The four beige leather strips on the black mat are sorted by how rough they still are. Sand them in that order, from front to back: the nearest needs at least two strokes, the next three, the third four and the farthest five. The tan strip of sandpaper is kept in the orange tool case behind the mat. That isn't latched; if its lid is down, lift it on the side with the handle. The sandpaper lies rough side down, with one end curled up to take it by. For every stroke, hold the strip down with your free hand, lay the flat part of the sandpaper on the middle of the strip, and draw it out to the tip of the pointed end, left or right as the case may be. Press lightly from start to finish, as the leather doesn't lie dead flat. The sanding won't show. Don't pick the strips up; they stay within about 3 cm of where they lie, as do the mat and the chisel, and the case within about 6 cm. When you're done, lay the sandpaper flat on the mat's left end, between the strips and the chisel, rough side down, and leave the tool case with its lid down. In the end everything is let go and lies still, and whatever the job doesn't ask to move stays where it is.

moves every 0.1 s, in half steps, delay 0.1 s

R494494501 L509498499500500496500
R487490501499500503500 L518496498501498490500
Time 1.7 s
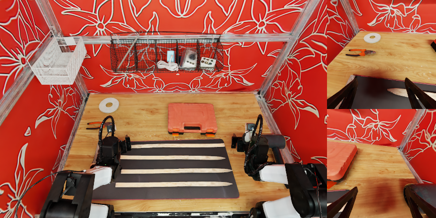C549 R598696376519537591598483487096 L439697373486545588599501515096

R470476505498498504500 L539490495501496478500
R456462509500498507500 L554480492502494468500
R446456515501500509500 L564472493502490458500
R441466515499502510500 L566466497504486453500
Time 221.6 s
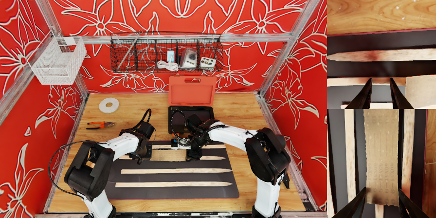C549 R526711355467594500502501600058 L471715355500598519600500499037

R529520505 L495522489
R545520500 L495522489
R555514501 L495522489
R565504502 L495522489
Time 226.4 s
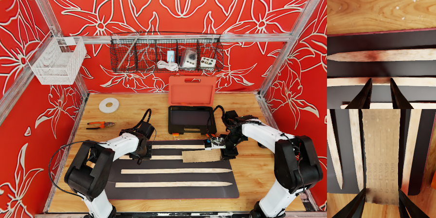C549 R565706353479598499499501600058 L471715355500598520600500499037

R420502507500508504490 L495522489
R416504505500508507490 L495522489
R414502506500508507490 L495522489
R413502507500508507490 L495522489
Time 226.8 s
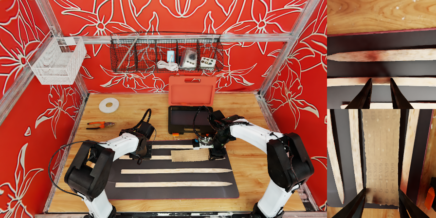C549 R551706354477597499499500600058 L471715355500598520600500499037

R415504508501506506490 L495522489
R427508508500506504490 L495522489
R440510506499506503490 L495522489
R451508509501506502490 L495522489
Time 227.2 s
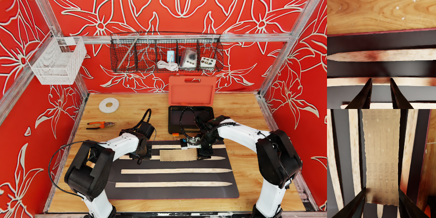C549 R537707354475597499500501600058 L471715355500598520600500499037

R460506508501506502490 L495522489
R475504506 L495522489
R480504505 L495522489
R483506506 L495522489
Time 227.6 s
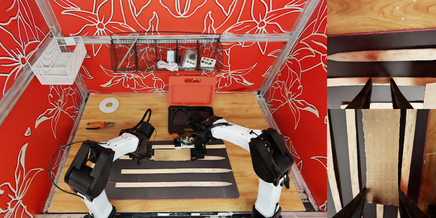C549 R532708354474597499501501600058 L471715355500598520600500499037

R480506505 L495522489
R480506505 L495522489
R480506505 L495522489
R481504507 L495522489
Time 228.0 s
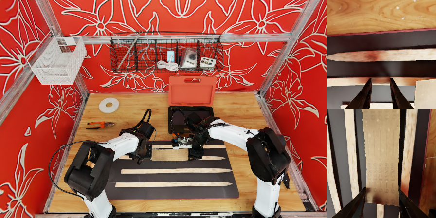C549 R529709354474597499502501600058 L471715355500598520600500499037

R485504507 L495522489
R492504505 L495522489
R497502507 L495522489
R499502506 L495522489
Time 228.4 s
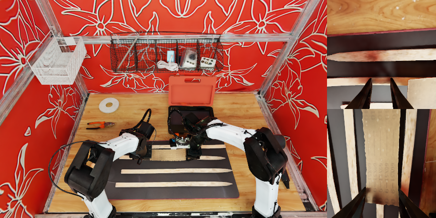C549 R527709355474597499502501600058 L471715355500598520600500499037

R499502506 L495522489
R499502506 L495522489
R499502506 L495522489
R500502504 L495522489
L495522489
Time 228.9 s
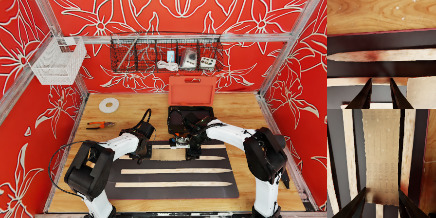C549 R526709355474596500502501600058 L471715355500598520600500499037

L495522489
L495522489
L495522489
L495522489
